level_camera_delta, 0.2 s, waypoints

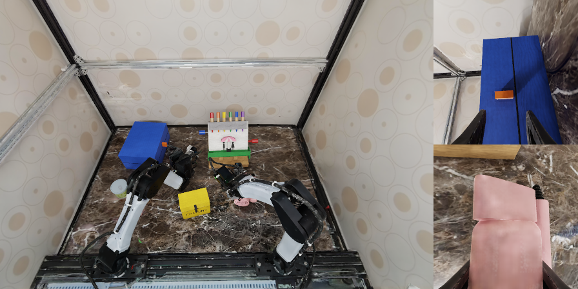R 120 842 426, 30 84 46, 96 -27 -13, 67. L -244 824 642, -61 2 79, -6 100 -7, 45. Camera 897, 0 77 64, 100 0 0

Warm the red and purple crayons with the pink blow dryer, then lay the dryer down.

R509509505505502492489 L500500500500500500501
